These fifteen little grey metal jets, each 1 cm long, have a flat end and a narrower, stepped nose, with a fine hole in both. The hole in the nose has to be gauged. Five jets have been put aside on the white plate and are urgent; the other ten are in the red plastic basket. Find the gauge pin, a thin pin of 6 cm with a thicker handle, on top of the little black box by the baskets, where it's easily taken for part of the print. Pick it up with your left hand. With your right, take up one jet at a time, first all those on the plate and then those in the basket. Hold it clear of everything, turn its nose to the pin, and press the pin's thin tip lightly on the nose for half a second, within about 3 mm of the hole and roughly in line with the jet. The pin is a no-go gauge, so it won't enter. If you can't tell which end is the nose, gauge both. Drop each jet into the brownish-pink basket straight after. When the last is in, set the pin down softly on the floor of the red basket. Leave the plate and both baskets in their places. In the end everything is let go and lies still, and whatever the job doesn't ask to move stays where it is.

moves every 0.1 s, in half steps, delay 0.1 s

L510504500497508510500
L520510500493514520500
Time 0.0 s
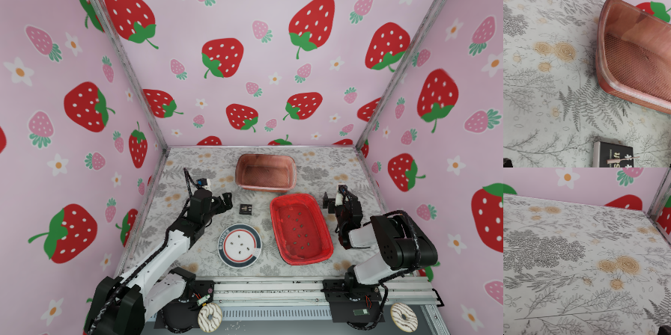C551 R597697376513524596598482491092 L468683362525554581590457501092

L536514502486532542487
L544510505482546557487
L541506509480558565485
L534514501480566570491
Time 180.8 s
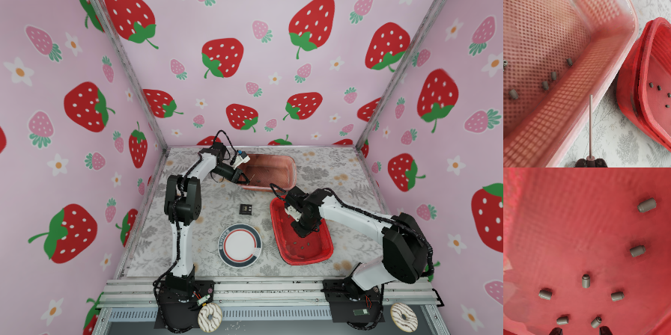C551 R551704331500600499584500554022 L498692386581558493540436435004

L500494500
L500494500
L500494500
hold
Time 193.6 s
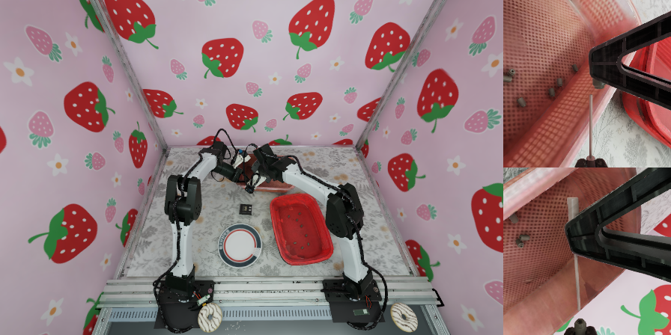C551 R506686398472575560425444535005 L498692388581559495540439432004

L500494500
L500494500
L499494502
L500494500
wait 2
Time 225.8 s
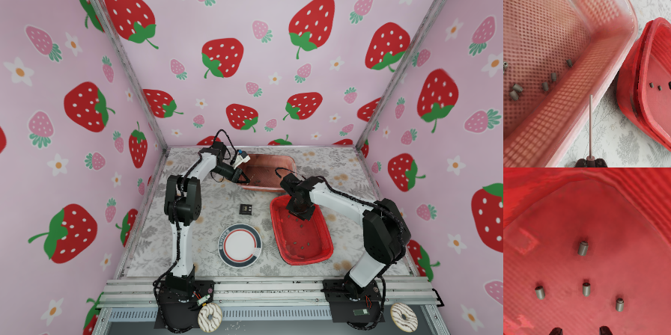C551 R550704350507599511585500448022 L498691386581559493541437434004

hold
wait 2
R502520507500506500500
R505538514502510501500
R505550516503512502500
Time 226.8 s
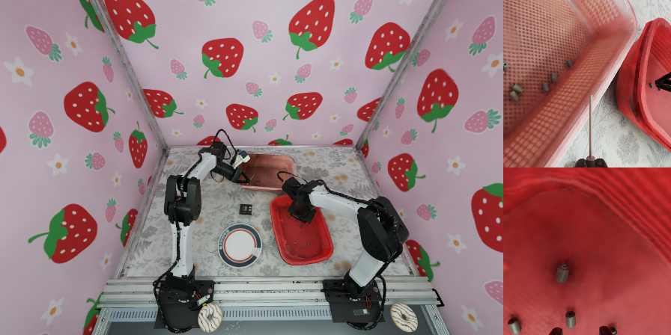C551 R553711350509599510583498444022 L498691386581559493541437434004

R490516513502504504500
R491514508
R492512507
R492512507
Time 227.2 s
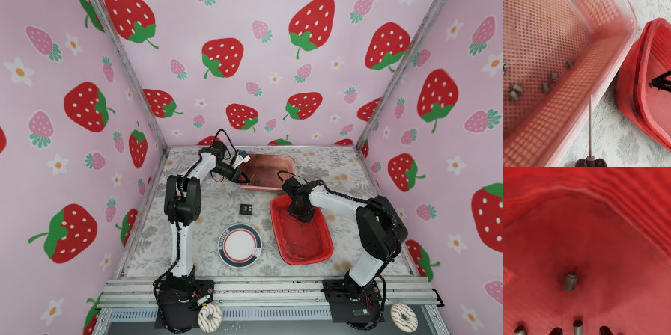C551 R553712351508599511583500444022 L498691386581559493541437434004

R494512505
R494510505
R495504504
R496502502
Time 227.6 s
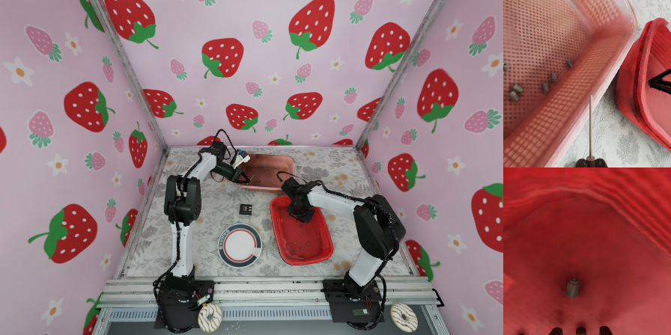C551 R552713352508599511582500443022 L498691386581559493541437434004

hold
hold
R498504496
R500508497498500499500
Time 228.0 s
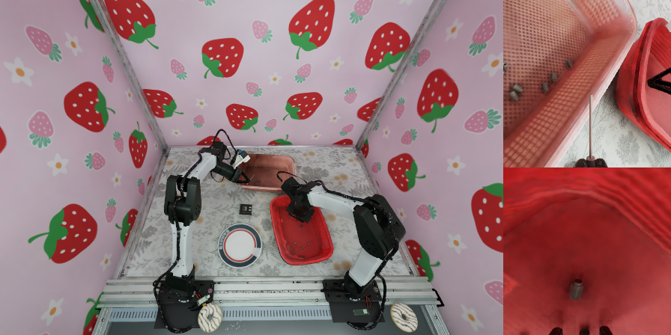C551 R552714352507599511582501442022 L498691386581559493541437434004

R501508496
R501508496
R501504496
hold
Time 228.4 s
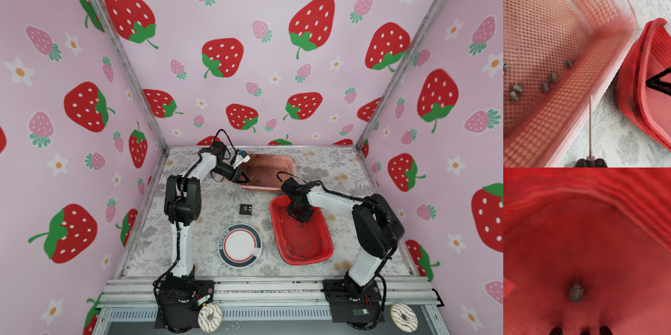C551 R552714352507599511582500442022 L498691386581559493541437434004

R501502496498498499484
R501502496498498499484
R501502496498498499493
R501502496
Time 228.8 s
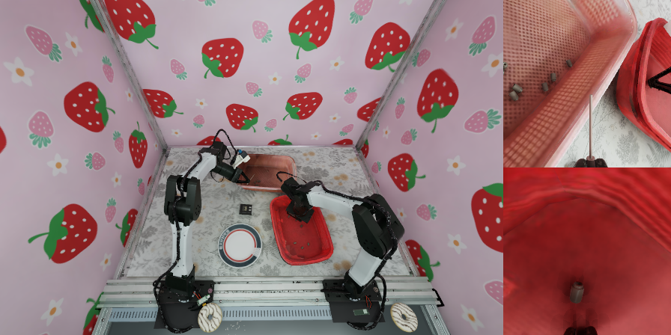C551 R552714352507599511581500442006 L498691386581559493541437434004

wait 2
R501500498498498499506
R500480500
R500460500500500500500
R485412519510498503500
R469366544524498508500
R440340582542498514500
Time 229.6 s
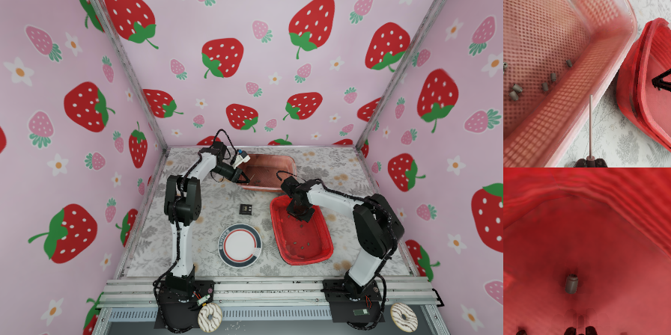C551 R552710353508599510581499442006 L498691386581559493541437434004

R423336605552498517500
R410372615557498518500
R406408624557500518500
R402454632555502517500
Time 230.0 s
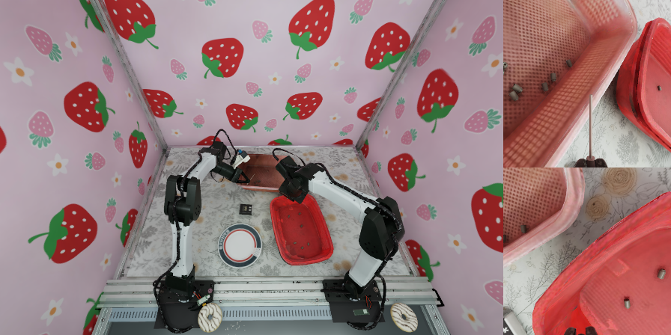C551 R539688368497594533582521447006 L498691386581559493541437434004

R393470645560502520500
R390466648562502524500
R392450649564502528500
R401438631557502528500
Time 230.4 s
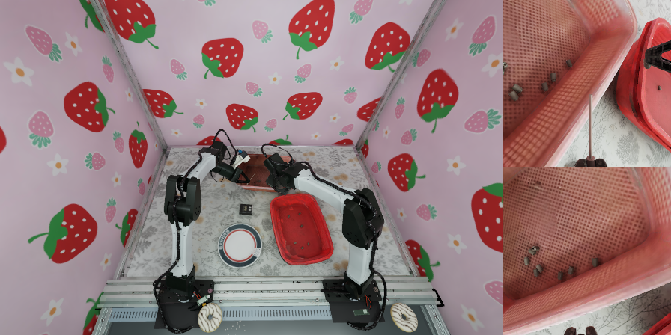C551 R526692385492586550581535452006 L498691386581559493541437434004

R412432609549502525500
R423434572538500519500
R432438544529498517500
R443444519523498513500
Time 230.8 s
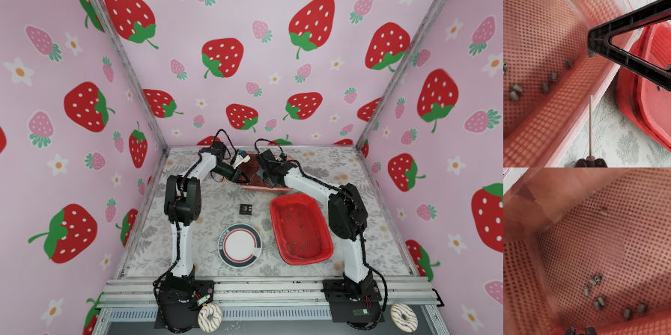C551 R515691398486577562577548458006 L498691386581559493541437434004

R452448511519498512500
R462450514517498511500
R469452517517500511500
R477454520517502511500
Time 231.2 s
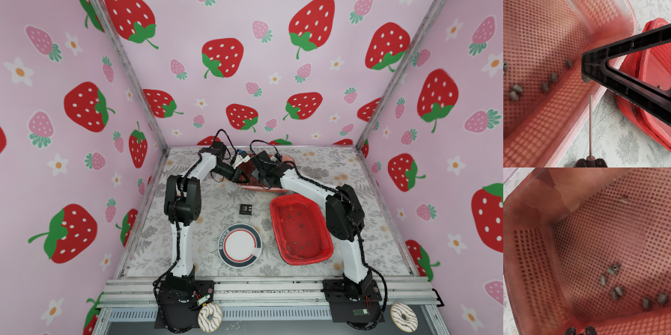C551 R510690396483576563578549462006 L498691386581559493541437434004

R477454520517502511500
R477454520517502511500
R480456520516502509500
R480456520516502509500
R480456520516502509500
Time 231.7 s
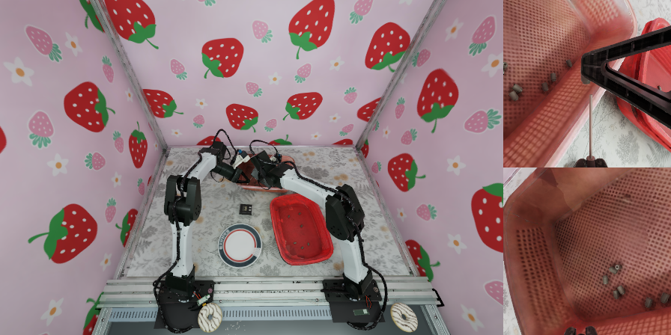C551 R510690397483575564578550462006 L498691386581559493541437434004

R481460518514502508500
R488470513510502507500
R495484506505502504500
R500496503
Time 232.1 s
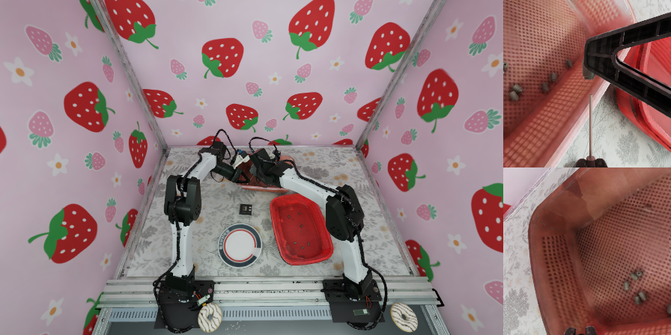C551 R507685399481570568576555465006 L498691386581559493541437434004

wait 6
L502500504501500498497
L502498507504500498497
L504496508505500496497
L504496511507502498497
L504498511507502498497
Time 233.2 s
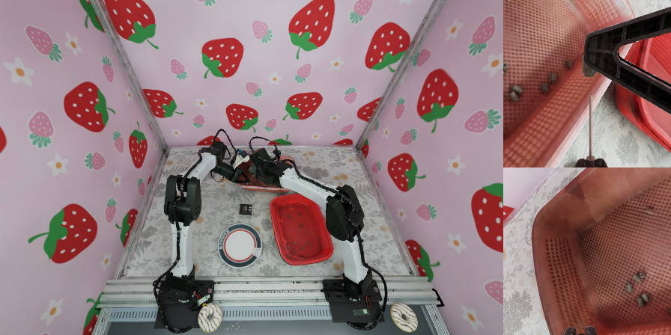C551 R507684399481570569575556465006 L498691386581558493540437434004

L503498510507500498497
L503498510507500498497
L504498508
L502498507
L504498505
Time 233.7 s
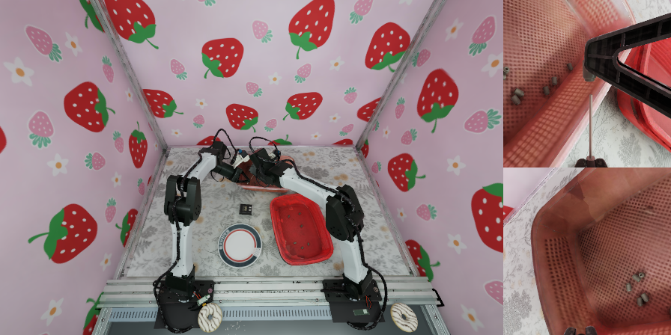C551 R507684399481570569575555465006 L498691387581558494540438433004

L502498504
hold
hold
hold
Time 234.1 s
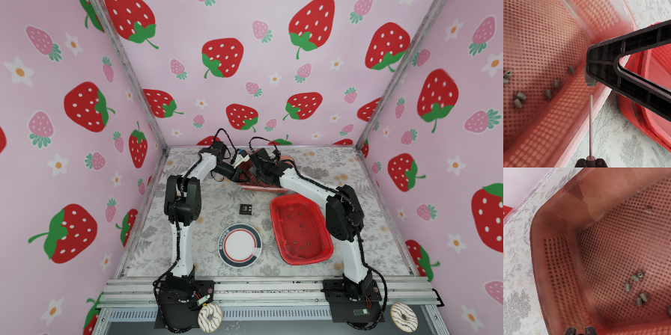C551 R507684399481570569576555465006 L498691387582558495539438432004

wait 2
L502498501
L502496501500500497497
L502496504501500498497
L505496506504502498497
L506496509507502498497
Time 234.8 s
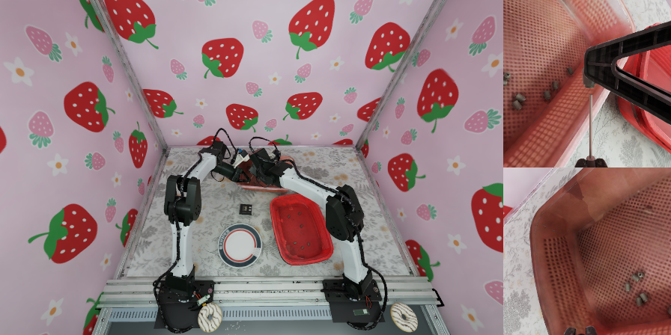C551 R507684399481570569576555465006 L499691388582557495539438432004

L508496513508502499497
L508496513508502499497
L506498509507502500497
L503498510
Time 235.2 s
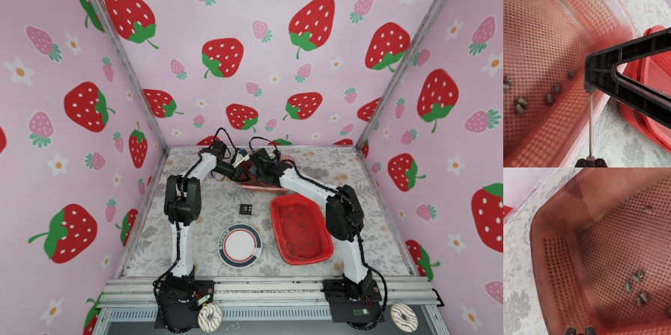C551 R507684399481570569576555465006 L499690388582557496539439431004

L504498508
L502498507
L501498508
L501498508
L501498508
L502500507
